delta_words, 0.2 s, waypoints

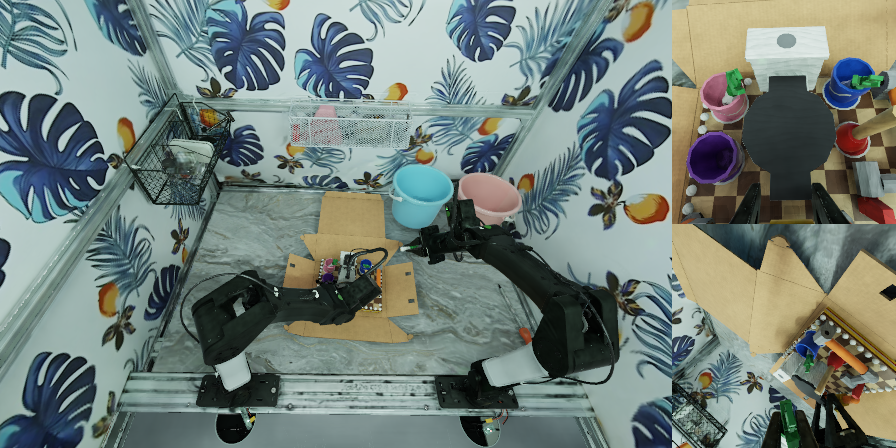R 242 678 485, -57 73 38, 22 58 -79, 10. L 51 780 407, 7 70 71, 99 2 -12, 34. Camera 854, 2 76 64, 100 -3 0

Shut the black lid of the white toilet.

R left 33 up 6 near 5 tipaway 6 ccw 5 tipright 9 close 7 L right 2 up 9 away 5 tipaway 2 ccw 1 tipright 1 close 1
